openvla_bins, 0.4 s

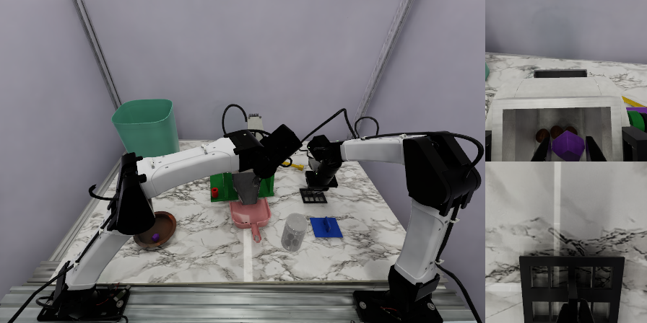R 279 112 806, -2 59 80, 100 0 3, 6. L 30 -41 665, -11 -28 95, 99 -8 9, 26. Camera 636, 1 -77 -64

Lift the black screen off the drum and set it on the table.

128 126 127 130 128 128 0 127 128 128 128 127 129 98
